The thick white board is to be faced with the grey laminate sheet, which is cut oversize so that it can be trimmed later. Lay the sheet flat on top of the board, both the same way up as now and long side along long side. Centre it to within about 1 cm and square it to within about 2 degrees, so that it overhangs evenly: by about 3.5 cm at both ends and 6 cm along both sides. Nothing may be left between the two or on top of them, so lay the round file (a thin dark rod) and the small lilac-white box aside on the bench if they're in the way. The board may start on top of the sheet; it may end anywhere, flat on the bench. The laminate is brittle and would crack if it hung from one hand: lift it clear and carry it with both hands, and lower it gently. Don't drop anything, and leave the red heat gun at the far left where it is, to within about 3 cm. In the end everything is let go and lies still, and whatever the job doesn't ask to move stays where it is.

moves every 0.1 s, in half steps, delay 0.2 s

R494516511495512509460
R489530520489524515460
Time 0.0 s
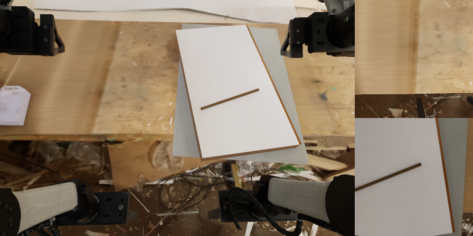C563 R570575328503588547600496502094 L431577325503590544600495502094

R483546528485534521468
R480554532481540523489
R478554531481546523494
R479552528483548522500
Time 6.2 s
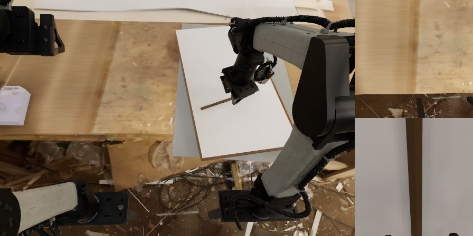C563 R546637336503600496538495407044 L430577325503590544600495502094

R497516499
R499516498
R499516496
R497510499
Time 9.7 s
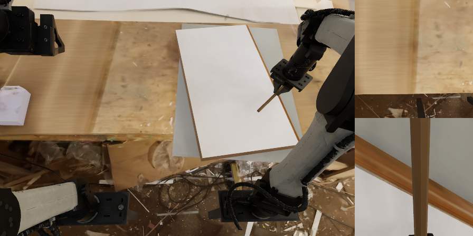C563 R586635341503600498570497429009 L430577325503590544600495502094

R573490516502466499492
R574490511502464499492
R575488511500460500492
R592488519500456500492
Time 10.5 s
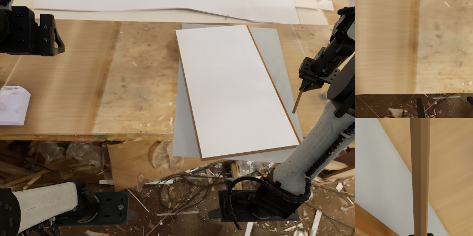C563 R609635345503600500587497451009 L430577325503590544600495502094

R584516511501462502492
R567534501499466503492
R548542500499470503492
R535532507501476502492
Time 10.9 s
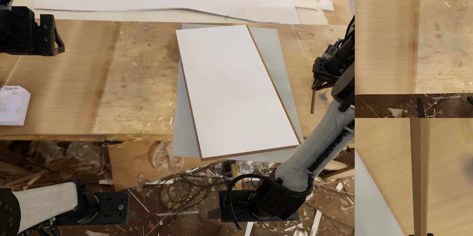C563 R621637347503600500594497465009 L430577325503590544600495502094

R532524515506484498492
R529518518509488496492
R529518518510492494492
R525522514509494496492
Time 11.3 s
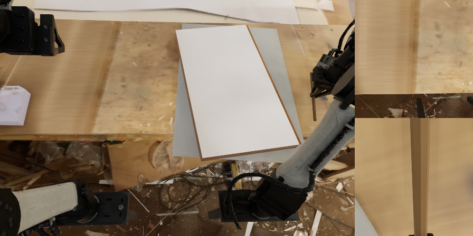C563 R623644346500600496596499473009 L430577325503590544600495502094

R521528509506496498492
R517528506
R517528506
R517530504
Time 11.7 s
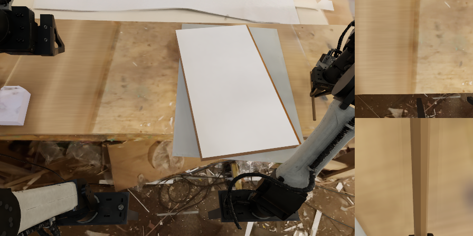C563 R624645348502600499597498474009 L430577325503590544600495502094

R517528504
R517522504
R517516504
R517512504
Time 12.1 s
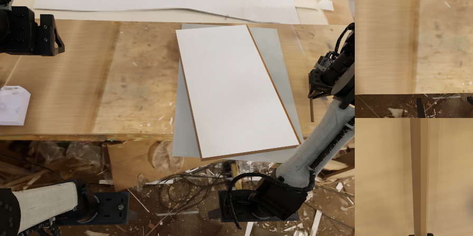C563 R624648348502600499597498474009 L430577325503590544600495502094

R516510502
R514508503
R510504503
R504500505
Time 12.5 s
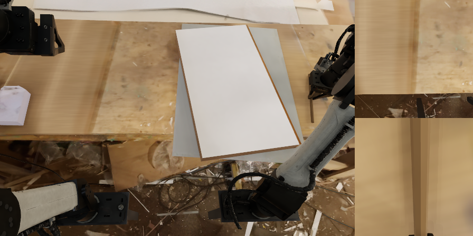C563 R625650348502600500597498475009 L430577325503590544600495502094

R501500504
R500500504
hold
hold
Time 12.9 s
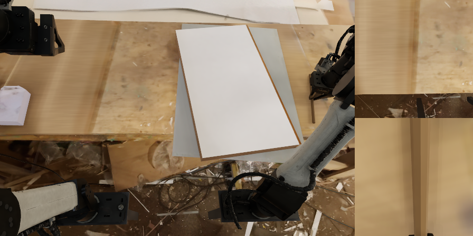C563 R626650348502600500597498476009 L430577325503590544600495502094

R501500502500500500536 L500500500500500500460
R501500502500500500536 L500500500500500500460
R500498500500500500526 L500500500500500500470
R501496502 L500500500500500500490
L500500500500500500495
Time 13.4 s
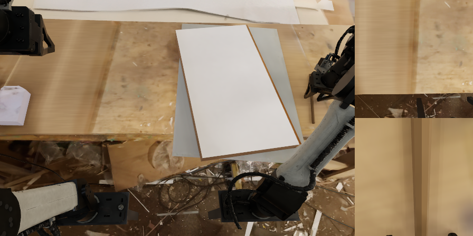C563 R626650348502600500597498476043 L430577325503590544600495502052

hold
hold
hold
R494468502500494500500 L513512523498512501500
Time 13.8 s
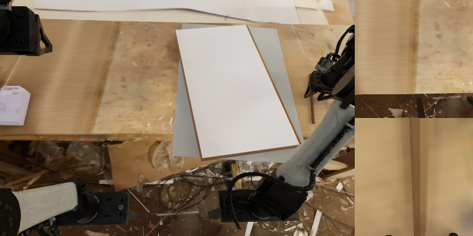C563 R627650348502600501597498476044 L430577325503590544600495502045

R491440506501488502500 L529526544496526501500
R490432506499486503500 L530530553496528501500
R481446506497476503500 L541538563496536501500
R471468503496466506500 L550540564498540501500
R464486502494466507500 L549536558500538500500
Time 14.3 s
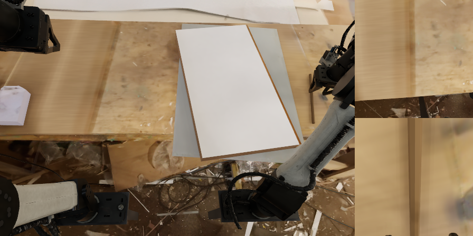C563 R628643351504600503598497479044 L432580329506591541600496494045

R461490509494460507500 L556540557500540500500
R461492516497458508500 L558544559500542500500
R465496514497462508500 L558540552500540500500
R464500512497460508500 L561546551497540499500
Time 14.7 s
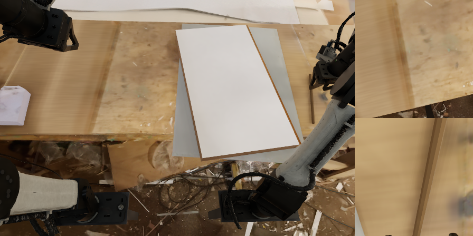C563 R626640353503600503600497495044 L438586337511592538597498477045

R462502513497460508500 L565548549499542498500
R462500513497462510500 L563546544499538498500
R461498516499460509500 L568550541499540498500
R459498516497458510500 L572554540499542498500
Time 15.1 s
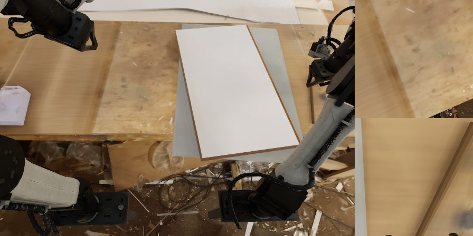C563 R624640356503600503599497512044 L446592345516593534592498460045

R460498514497460510500 L571552536499540496500
R458500515497460510500 L573556531497540497500
R455500512497460510500 L576558528497540497500
R459500510497462510500 L574556524499540496500
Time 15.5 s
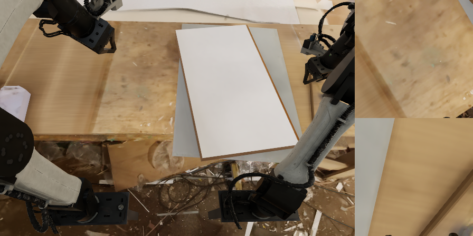C563 R621639360501600504595497530044 L455600350521593530583499444045

R457500511497460510500 L577562521499542496500
R458500513498460512500 L578564516499542496500
R457500511498460512500 L577562514496540495500
R456500509498460512500 L581564508496540495500
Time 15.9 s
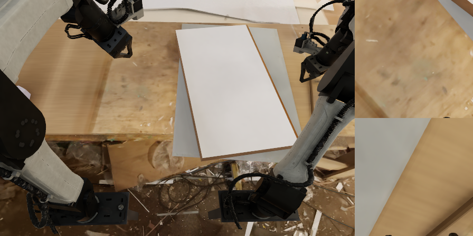C563 R618639363500600505589498546044 L464608354525594525572499431045

R454500508497460510500 L582566506496540495500
R456500509497460510500 L579564503498540494500
R454500510497460510500 L581568498498540494500
R454500510497460510500 L581572493496540495500
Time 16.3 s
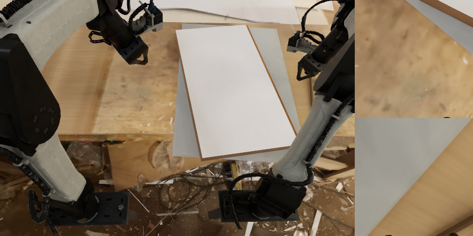C563 R615638367498600505579498561044 L474616357529594519558498419045

R455500505497460510500 L580572489496540495500
R455500505498460512500 L580572485495540493500
R455500505498460512500 L578574479495540493500
R455500507498460512500 L577574477495540493500
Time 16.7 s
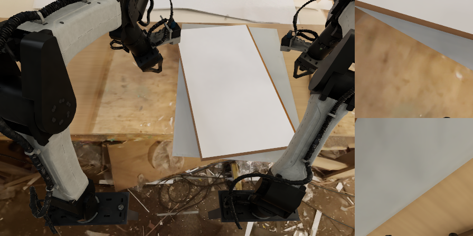C563 R611638370497600505567498575044 L485626357532594513543498410045

R453502506497458510500 L568584477495536493500
R448502506497458510500 L557592477493530494500
R451502502496460510500 L543588478494524496500
R448500506496456512500 L530578484496516495500
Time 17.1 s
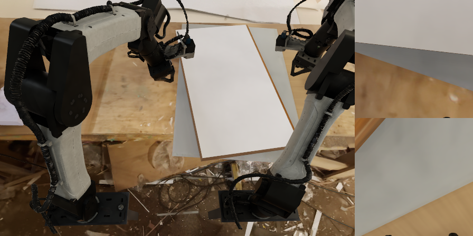C563 R607637373495600506552498585044 L494636355534594507527498404045

R447500506498452512500 L523564487496512495500
R441500504498446512500 L517544489495508493500
R439500503496444512500 L518530491495508493500
R438500506498442512500 L516522487493506494500
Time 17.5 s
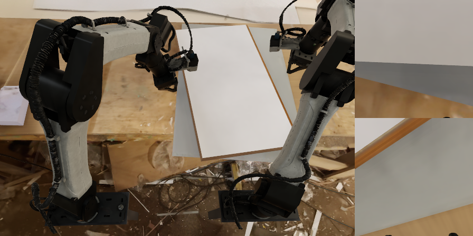C563 R603637376493600506534497594044 L497646354534594505522498402045

R439500503499442513500 L513520484492506497500
R447518496496452512500 L511520480490506497500
R455530495496462512500 L511520480490506497500
R463540493496470510500 L510518481492506497500
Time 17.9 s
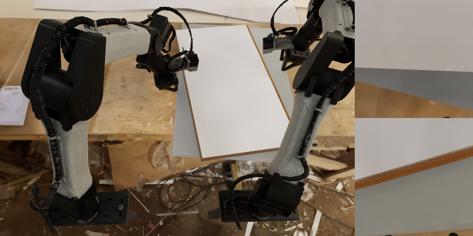C563 R596636379490599506508495600044 L497647355535593506521499402045

R467546494496478510500 L507512484493504499500
R471536499497484508500 L503506490
R475530502499488507500 L500502496
R474530500499492507500
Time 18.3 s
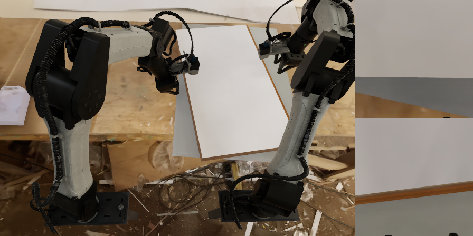C563 R593640378488599503495496600044 L499649353536593503519496402045

R474534495497494508500
R476536494497496508500
R478528498499496507500
R478522498499496507500
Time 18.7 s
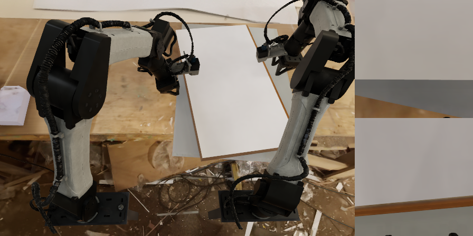C563 R593643379488599503493497600044 L499650353537593502518495402045

R478516498499496507500
R477514496499496507500
R476514494497496508500
R475512493497496508500
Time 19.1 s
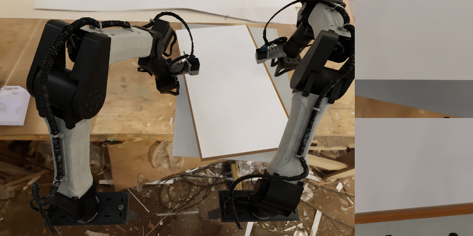C563 R593645379488599503492496600044 L499650353537593502518495402045

R475510493497496508500
R478510494499496507500
R486502497
R496496500
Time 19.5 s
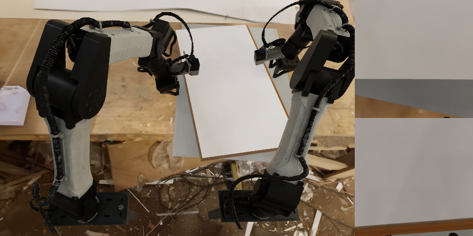C563 R591647378486599502491497600044 L499650353536593502518495402045

R501488504
R503486503 L501498502
R503486501 L501498502
R504488500
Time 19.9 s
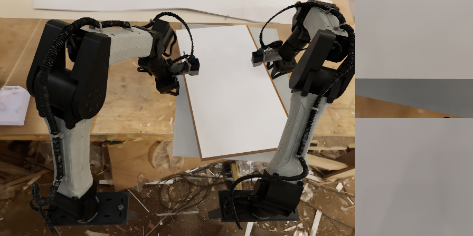C563 R589648378484599501490497599044 L499650353536593502518495402045

R504488500
R503488501
R503488501
R503488503
R496488501501500497532 L501498502502500499531
R489490500499498498532 L501498502502500499531
R484492498497496497517 L507498508502500499517
R479496496497494497500 L515500511
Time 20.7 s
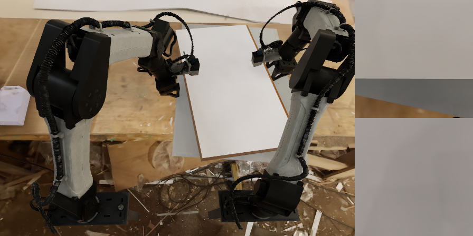C563 R589648378484599501490497599066 L499650353536593502518495402068

R463502489493494503500 L514498514
R454504482489494509500 L508502514503500501500
R447506480486494514500 L499504509
R434508475485496521500 L496506510503498501500
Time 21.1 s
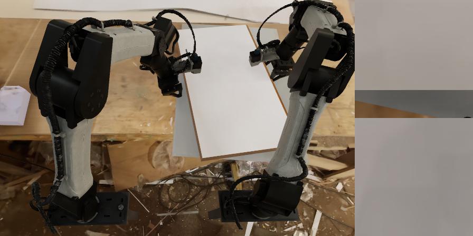C563 R586647378484599500488497599075 L501649355537593503517496402076

R407506462482494529500 L480506508
R380506449480492536500 L464506508
R377506451479494543500 L461508505501500502500
R380506460478498548500 L464508502
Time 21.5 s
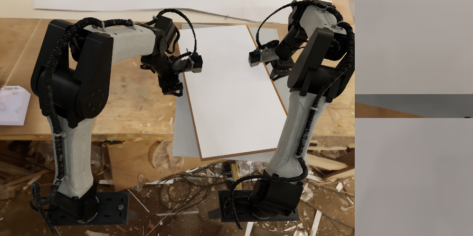C563 R585647377483599500486497599075 L501648355537593504517497401076

R401508469480498541500 L469508497
R418510468479500534500 L478506494
R452510478485502521500 L478506489
R472508485488504513500 L477506486496500501500
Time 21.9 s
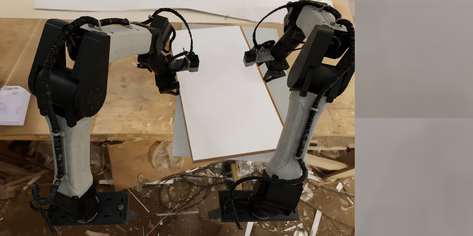C563 R579647376475597500485496599075 L499649357537593504516498401076

R486508493490506508500 L474506484
R488508492490506508500 L476502488
R499508496491506506500 L477500490
R508508499494506500500 L479498491497500499500
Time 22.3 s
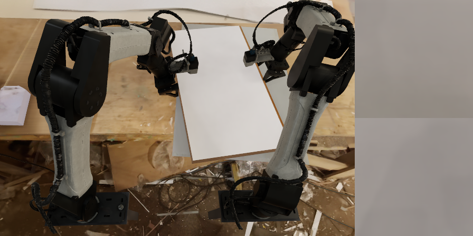C563 R578646376474597500485496599075 L498650355536593503516497401076

R515510500493508499500 L482496492
R516516498492506497500 L482494492
R521518498492508497500 L482494492
R524524495491508495500 L483494490
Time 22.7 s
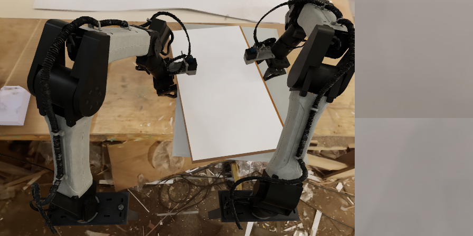C563 R579644378475597502485494599075 L497651355536593503515497401076

R527526493491508493500 L482494488
R531526496490508491500 L482494488
R527526498491508493500 L483492490497498499500
R522526495491506495500 L484490492
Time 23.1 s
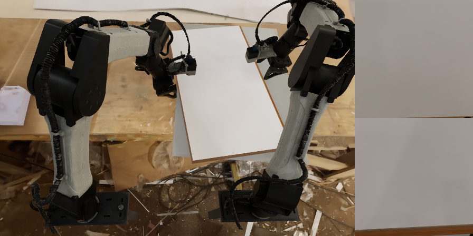C563 R580643378476597504485492599075 L496651355536593502515496401076

R517534489488506496500 L484490493
R514538488486506497500 L486488493
R512538487486506497500 L494486496
R512536487486506497500 L501486497
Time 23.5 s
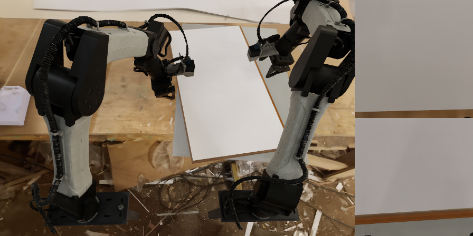C563 R582642379478597506486491599075 L494652354535594501516495401076

R510536487487506499500 L504494499
R506530487489506500500
R503516490494504500500 L501504497
R500502494 L501504497
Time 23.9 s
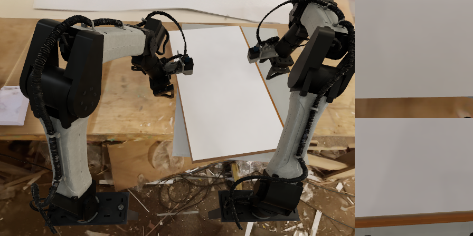C563 R583645379479598503487494599075 L494649354536593502516496401076

R496500495
R496500495
R496500495
R496500495
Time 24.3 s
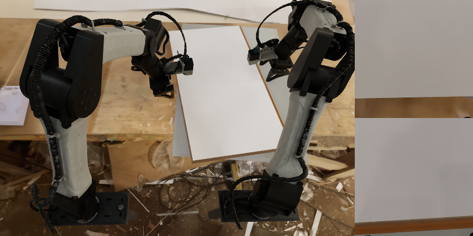C563 R584647378479598502489496599075 L494650354536593502516496401076

R497498497
R498494501
R499492503
R500492504
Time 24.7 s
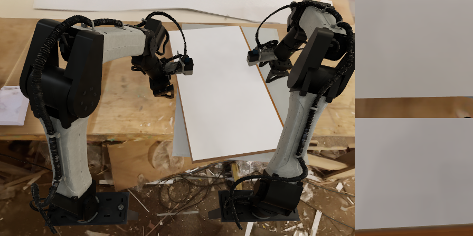C563 R584648377479598500489497599075 L494650354536593502516496401076

R500492504
R487492499500496500500
R476494494
R466494490500494500500 L499502492
R459488490501492497500 L497502482500498500500
R450488494501492504500 L497500488
R445490498499492509500 L500488506507496497500
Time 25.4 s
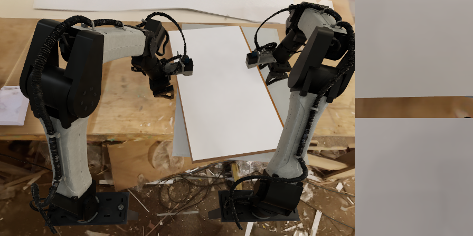C563 R582649375478597497488500599075 L494651352536593500516494401076

R441492498498494516500 L505476524512496497500
R425494491494494522500 L504476526514496497500
R401492484492494529500 L490478528514496497500
R376490477491494536500 L473480530514498497500
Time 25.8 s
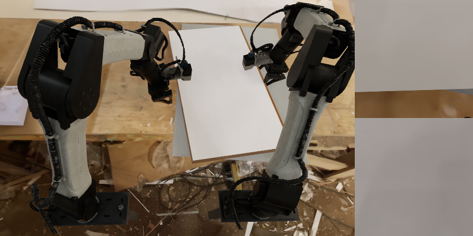C563 R579649373479598495486502599075 L492652350535594498516492402076

R349486473490496545500 L455480527512500497500
R330482474490498551500 L438482527510502498500
R351482478492498549500 L454484521510502498500
R349480483492500549500 L459482516509506494500
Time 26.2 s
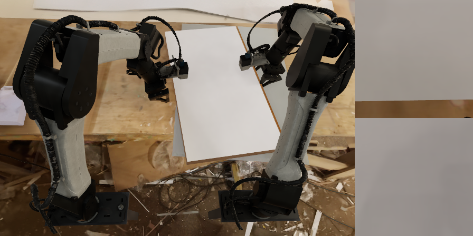C563 R574649372475597494486502599075 L488652352535594501517494402076

R350476487492500551500 L461480509508510493500
R346472487491502553500 L452476511509510490500
R364474488493502546500 L464478508507510491500
R353472488494502543500 L463478504507510491500
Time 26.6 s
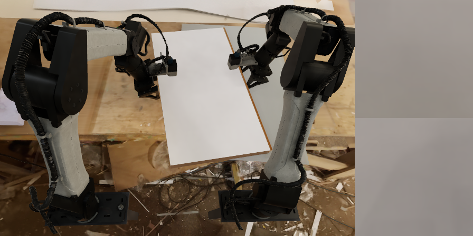C563 R561649370463593492486503599075 L480651354536593503517496401076

R346472487495500541500 L461478505507512491500
R335470487497500540500 L457476505508512488500
R354470490498498538500 L475476503506512489500
R376472492497498536500 L499476503506512489500
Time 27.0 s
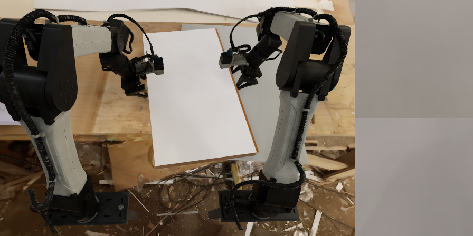C563 R552649369456589490488505599075 L470651355538593503516497401076

R371472491501496534500 L490476502506512489500
R357472487502498532500 L473476502506514489500
R360472490502498532500 L477476501506512489500
R354472490502496532500 L476478499504512490500
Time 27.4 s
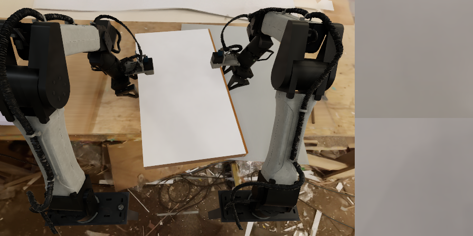C563 R544648368455589491489505599075 L463651355538593503515497401076

R348472497503496533500 L464478506504510490500
R340472498505496533500 L454478510504514490500
R356472500505496533500 L470480510504512490500
R358472501506494532500 L474486510503512490500
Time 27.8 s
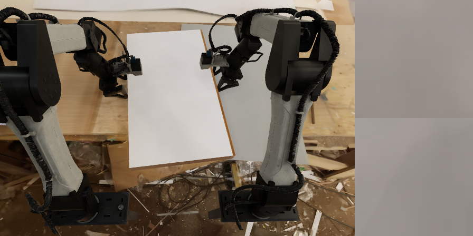C563 R535648367454589491490505599075 L454650354538592503514497401076

R353472499506494532500 L471498503498514490500
R341472497508494531500 L459500499498514490500
R355470498508494531500 L471502499498512490500
R355470498508492531500 L475502493496512491500
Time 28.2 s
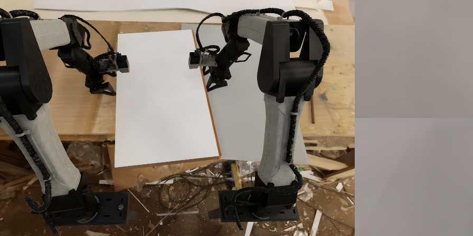C563 R525648367454588491491505599075 L444648356538592504513499401076

R353468494508492531500 L471502497494512490500
R342466493508494531500 L460504501494514490500
R353466494511492532500 L473504498494512490500
R354466492511490532500 L476506494494512491500
